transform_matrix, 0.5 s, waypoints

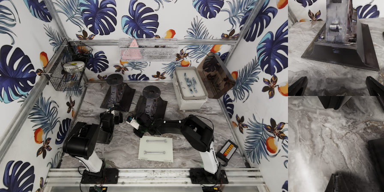R 278 121 14, 28 54 -80, 89 -45 1, 6. L 382 280 63, 92 6 -40, 4 -100 -6, 94. Camera -131 64 893, 63 0 -78, 0 -100 1
right matrix: 0.355 0.892 0.278 0.278 0.712 -0.451 0.539 0.121 0.606 0.007 -0.795 0.014; gripper: 0.006
left matrix: 0.398 0.042 0.916 0.382 -0.039 -0.997 0.063 0.280 0.916 -0.061 -0.396 0.063; gripper: 0.094

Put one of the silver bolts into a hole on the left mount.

right matrix: 0.356 0.888 0.290 0.277 0.692 -0.459 0.556 0.126 0.627 0.002 -0.779 0.019; gripper: 0.000
left matrix: 0.398 0.042 0.916 0.382 -0.039 -0.997 0.063 0.280 0.917 -0.060 -0.395 0.063
